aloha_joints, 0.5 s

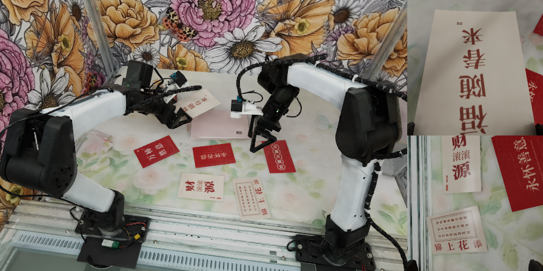R joints 29 110 95 -84 -31 -59, 252 -74 142, -36 39 -85, 92 -2 -40, 95. L joints -10 75 50 -22 29 26, 332 160 165, 51 -58 -64, -75 -66 1, 89. Camera -246 20 723, 65 7 -76, 11 -99 0
[-0.170, 1.302, 0.880, -0.389, 0.506, 0.458, 0.94, 0.501, 1.927, 1.657, -1.462, -0.543, -1.024, 0.99]

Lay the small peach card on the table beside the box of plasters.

[0.132, 1.597, 1.266, -0.561, 0.577, 0.578, 0.89, 0.684, 1.817, 1.491, -1.344, -0.280, -0.145, 1.00]
